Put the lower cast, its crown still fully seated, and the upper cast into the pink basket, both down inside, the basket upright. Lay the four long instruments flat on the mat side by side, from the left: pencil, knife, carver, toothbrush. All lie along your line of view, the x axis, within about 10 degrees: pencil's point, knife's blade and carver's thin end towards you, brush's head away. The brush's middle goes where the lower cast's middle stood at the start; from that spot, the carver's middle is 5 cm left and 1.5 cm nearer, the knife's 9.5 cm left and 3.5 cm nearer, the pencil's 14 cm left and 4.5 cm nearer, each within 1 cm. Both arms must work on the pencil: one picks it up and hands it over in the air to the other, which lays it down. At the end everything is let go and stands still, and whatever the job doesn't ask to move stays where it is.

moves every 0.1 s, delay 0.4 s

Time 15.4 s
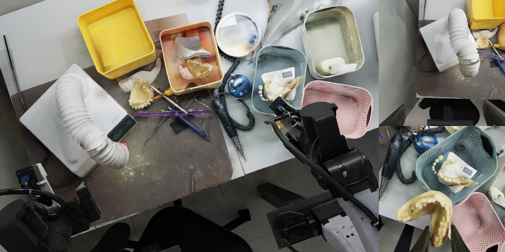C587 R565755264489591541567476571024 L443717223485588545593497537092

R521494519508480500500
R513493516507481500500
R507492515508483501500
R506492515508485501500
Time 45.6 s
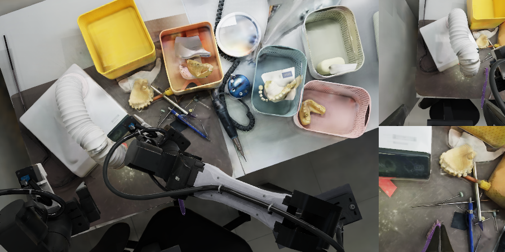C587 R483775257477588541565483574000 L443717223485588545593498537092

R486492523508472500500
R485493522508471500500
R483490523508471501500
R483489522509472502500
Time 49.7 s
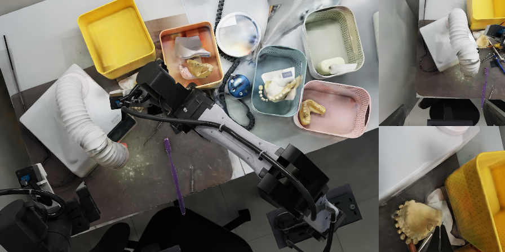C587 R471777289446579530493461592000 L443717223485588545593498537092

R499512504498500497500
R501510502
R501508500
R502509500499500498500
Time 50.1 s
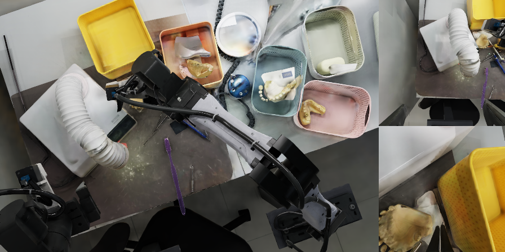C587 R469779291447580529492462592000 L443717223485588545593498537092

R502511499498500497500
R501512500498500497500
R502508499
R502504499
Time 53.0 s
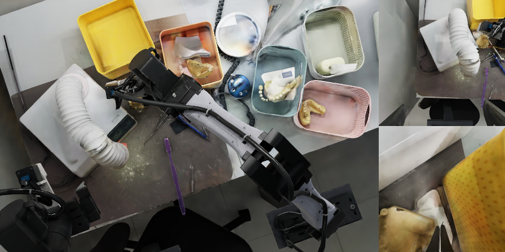C587 R469786292450583526490465593000 L443717223485588545593498537092

R500500490498499497500
R499499491498499497500
R499499492
R498499491499499498500
R499500489498498497500
R498499489498498497500
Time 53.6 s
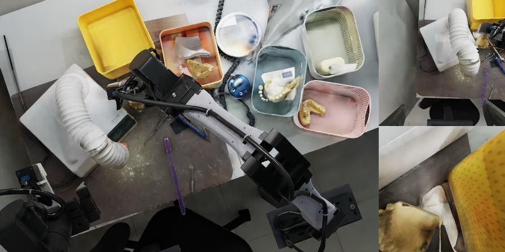C587 R471786290453585523489468594000 L443717223485588545593498537092

R497499488498498498500
R496500486498498498500
R496500486498498498500
R495500488499498498500
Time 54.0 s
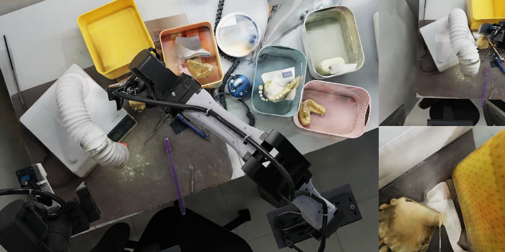C587 R472786289456587521488471595000 L443717223485588545593498537092

R495500490
R495500492
R495500492
R495500492
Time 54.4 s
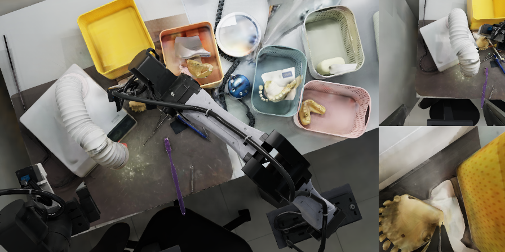C587 R473786288458589519487473595000 L443717223485588545593498537092

R495501492
R495501492
R496501494
R498501495
R498501496
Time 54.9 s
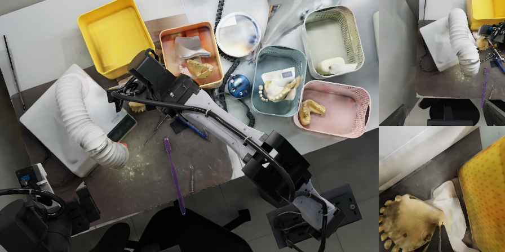C587 R472786287458589519486473595000 L443717223485588545593498537092

R498501496
R498501496
R498501496
R498501496
R498501496
R499501497
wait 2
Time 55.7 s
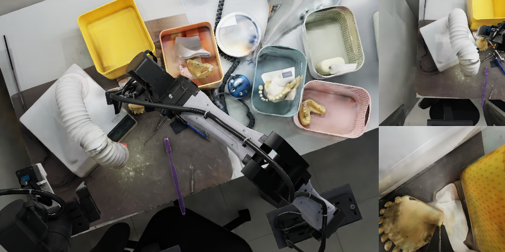C587 R471786286458589519485473595000 L443717223485588545593498537092

hold
R499480503501500502500
R497459506503499503500
R496450507503499504514
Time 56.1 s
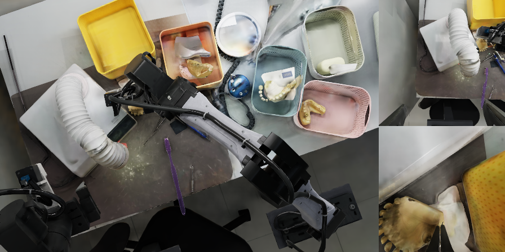C587 R471786286458589519485473595000 L443717223485588545593498537092

R495447508503499505506
R498468502499497502528
R500485499497495501524
R501500496495494500514
R501506498495495500500
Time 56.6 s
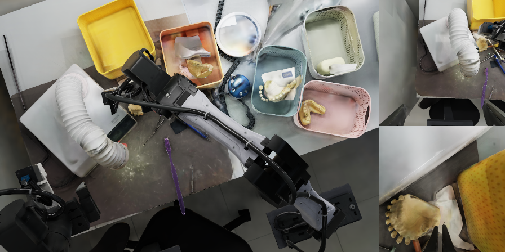C587 R471778286460590517484475595008 L443717223485588545593498537092

R502508497494495500530
R502505496493495500530
R502503495493494500514
R500501499496496502500
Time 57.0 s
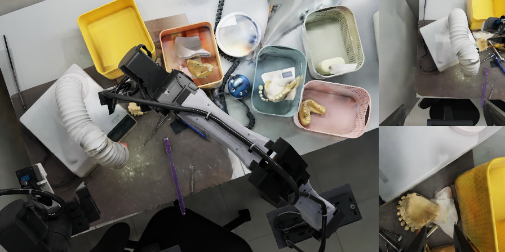C587 R471774284460591513480477595031 L443717223485588545593498537092

R501502499496496502531
R502502498495496501531
R503504497494496500514
R502504499494496501500
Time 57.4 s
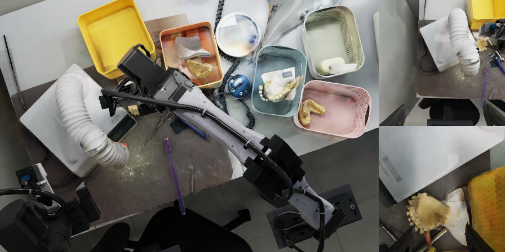C587 R471777281462592505475484595060 L443717223485588545593498537092

R502502501496497501500
R502499504498498502500
R502498506
R502498506
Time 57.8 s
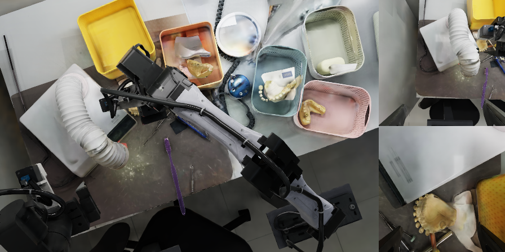C587 R471778279464593499471489595090 L443717223485588545593498537092

R503498506
R503498506
R503498506
R503499506
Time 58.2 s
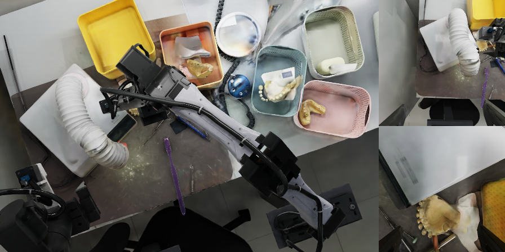C587 R471779278464593497468491594090 L443717223485588545593498537092

R503499506
R503499506
R503499506
R503499506
R502499505
R501499503
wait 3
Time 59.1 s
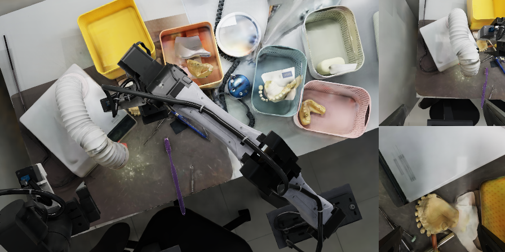C587 R472779279463593496469491595090 L443717223485588545593498537092

R500502500
R500506500499500500500
R500509500499500499500
R501512499498500498500
R501513499498500498500
R501509500
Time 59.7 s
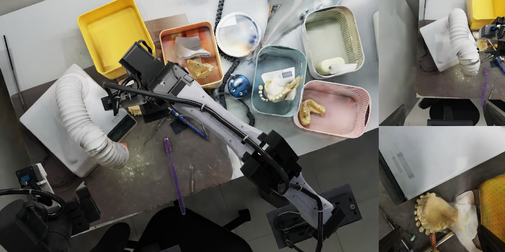C587 R472778279462593496469492595090 L443717223485588545593498537092

R500506500
R500507500499501499500
R500508500
R500510500
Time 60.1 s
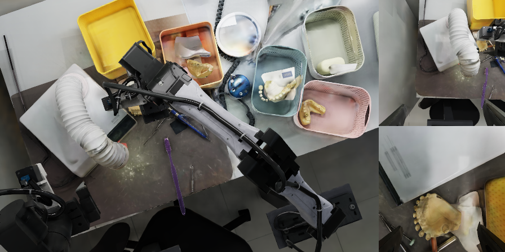C587 R472782279464593494468494595090 L443717223485588545593498537092

R499510500498501499500
R499508500
R500509499
R500509499498501500500
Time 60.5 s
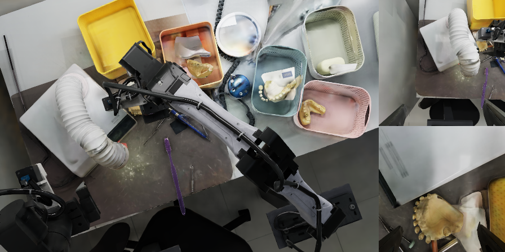C587 R472783279465593493468495595090 L443717223485588545593498537092

R500507499
R501510498497501499500
R502513498497501498500
R502513498497501498500
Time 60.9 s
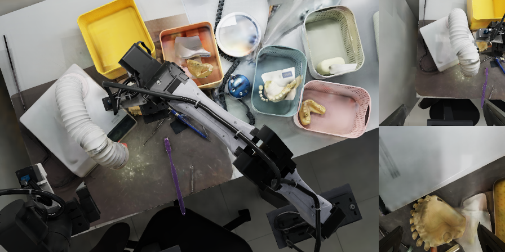C587 R472786279465593492468496595090 L443717223485588545593498537092

R502510499498501498500
R502508499
R501507499498502499500
R502509499498502498500
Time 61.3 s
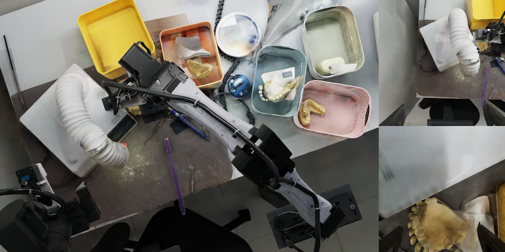C587 R471788278465593491468497595090 L443717223485588545593498537092

R502512499498501498500
R503512499498501498500
R503514498497502497500
R504517498497502497500
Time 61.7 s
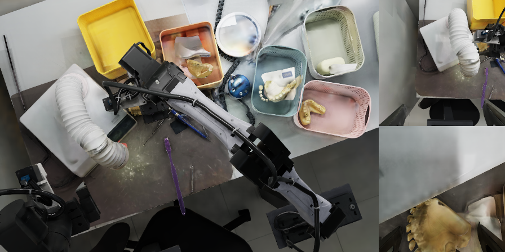C587 R472789278466593490468499595090 L443717223485588545593498537092

R500500500500500500500
R500500500
hold
hold
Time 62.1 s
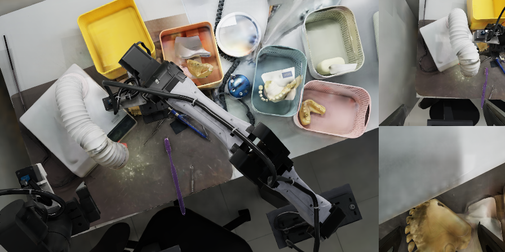C587 R471790278465593489468499595090 L443717223485588545593498537092

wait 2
R501501500500500500460
R501501500500500500460
R501501500500500500460
R501501500500500500460
R501501500500500500460
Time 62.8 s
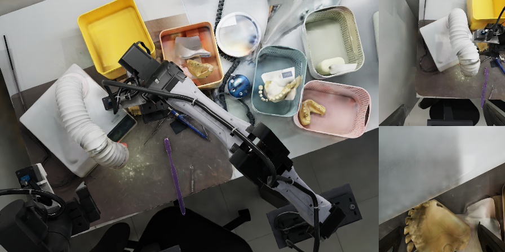C587 R471789278465593490468499595082 L443717223485588545593498537092

hold
hold
hold
hold
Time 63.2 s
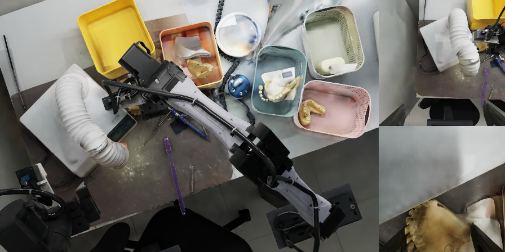C587 R471789279465593490468499595074 L443717223485588545593498537092

R501501499
R501501498
R501501498
R501501498
R501501499
R501501499
R501501499
R501501499
R501501499
R501501498
R501501499
R501477501503500503490
R500453503506500507490
R499438505508500510490
R496424508511500513490
R500419510511504514490
R505424510510508513490
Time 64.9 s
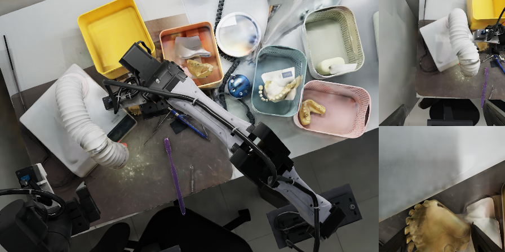C587 R472789278465593489468499595074 L443717223485588545593498537092

R515439507507515509490
R523452505504522507490
R529468504500526503490
R532477505498528502490
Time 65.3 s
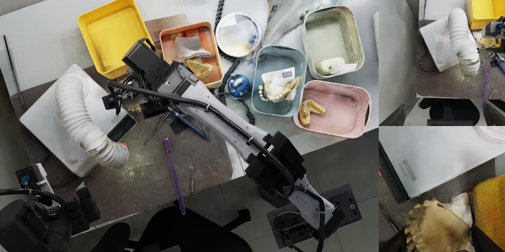C587 R471773280456590497469488594074 L443717223485588545593498537092

R532478506498529502490
R532475506499530503490
R530468506501530504490
R530465506502530505490
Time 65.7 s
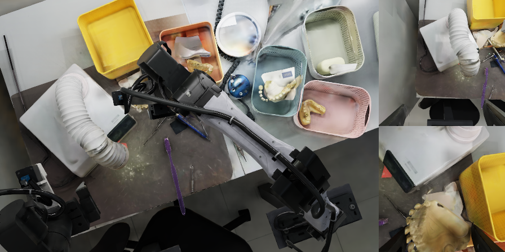C587 R478764280452588508487484598074 L443717223485588545593498537092

R531466507502530505490
R532469508501530504490
R533471507500530503490
R535473506500530503490
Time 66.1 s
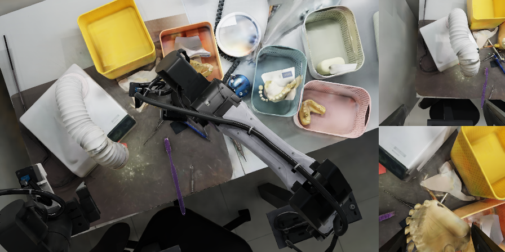C587 R489762280456588517513487598074 L443717223485588545593498537092

R536473504500530503490
R536473504501530503490
R535472505501530503490
R536473505502531503490
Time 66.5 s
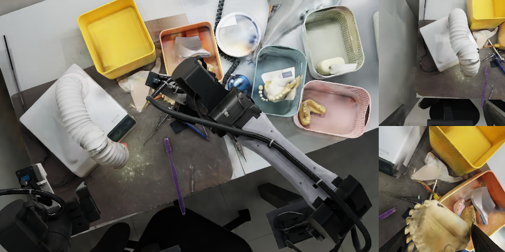C587 R498757280461588527538489592074 L443717223485588545593498537092

R536474505502531503490
R538475504502531503490
R538477504502531503490
R539478504503530503490
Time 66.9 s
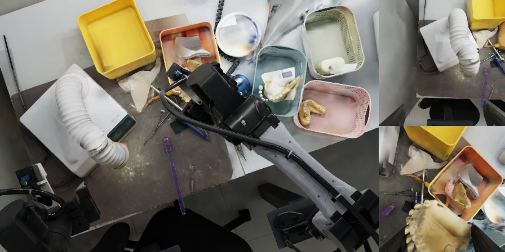C587 R508752280469589534561491579074 L443717223485588545593498537092

R540481503504530504490
R542483502504530503490
R543485501504530503490
R543486501504530503490
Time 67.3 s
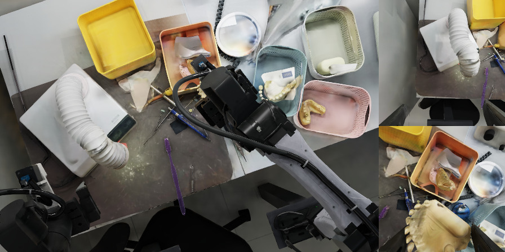C587 R518749280479589539580493560074 L443717223485588545593498537092

R545490500504530503490
R546492499505530503490
R547494499506530503490
R547495499506530503490
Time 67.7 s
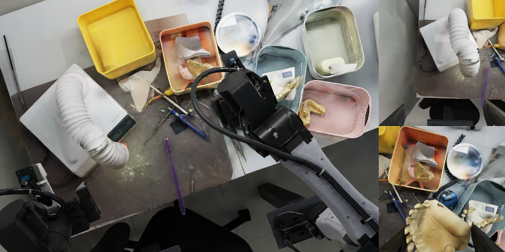C587 R530748279489589544593494536074 L443717223485588545593498537092

R548497499506530502490
R548498499506530502490
R549499498507529502490
R549499497507529502490
